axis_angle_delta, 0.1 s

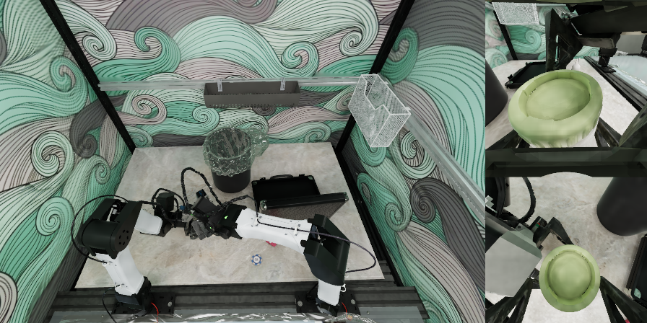R 250 86 130, 50 33 -80, 57 -82 2, 95. L 263 99 80, -1 -99 -12, -100 1 -2, 80. Camera -114 -41 868, 65 1 -76, -1 -100 -2

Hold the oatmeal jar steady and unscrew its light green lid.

right position: 0.3 0.4 0.9; rotation: 0.68 -0.69 0.24 2.1; gripper: 9.5
left position: -0.7 0.2 -1.1; rotation: 0.17 0.98 0.14 7.1; gripper: 3.9
